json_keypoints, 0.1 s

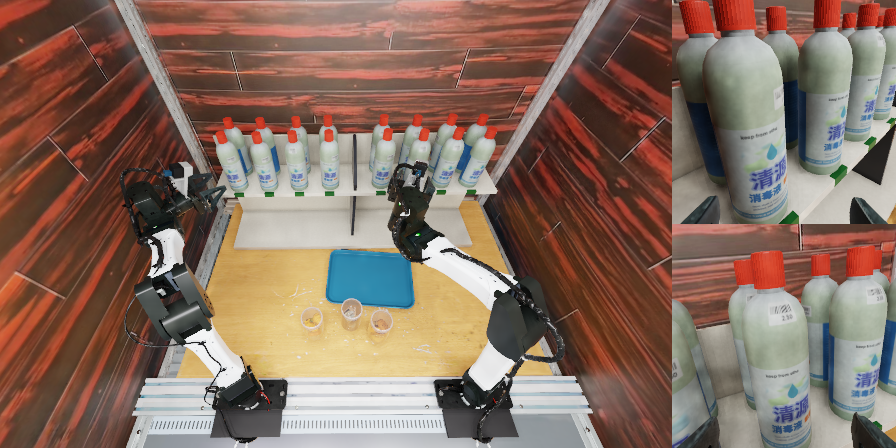R 487 -159 380, 93 -36 5, -36 -93 -8, 73. L 493 425 359, 73 -68 1, -68 -73 -5, 73. Camera -107 63 902, 63 1 -78, 0 -100 -1
{"right": {"points": [375.5, -115.2, 373.9, 503.8, -115.9, 384.0, 470.4, -202.1, 376.7]}, "left": {"points": [406.0, 506.8, 356.9, 461.9, 390.9, 356.1, 525.1, 458.4, 360.9]}}

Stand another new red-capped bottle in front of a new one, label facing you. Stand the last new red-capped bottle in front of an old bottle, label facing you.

{"right": {"points": [344.7, -113.7, 354.6, 474.3, -102.3, 352.2, 443.4, -198.5, 353.9]}, "left": {"points": [364.6, 499.6, 344.3, 431.8, 388.1, 345.5, 491.3, 469.9, 342.9]}}
